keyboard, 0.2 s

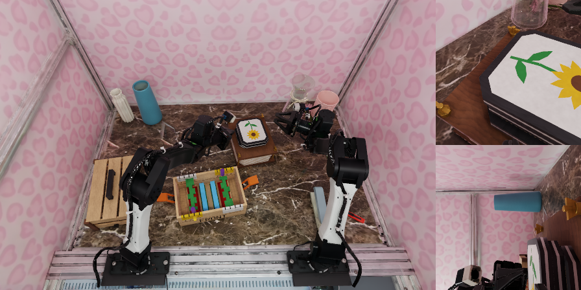R 233 793 659, -89 1 45, 0 100 -1, 35. L 41 819 608, 69 43 58, 64 0 -77, 2. Camera 940, -2 83 55, 100 2 0

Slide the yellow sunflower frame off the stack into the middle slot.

R> f5 s1
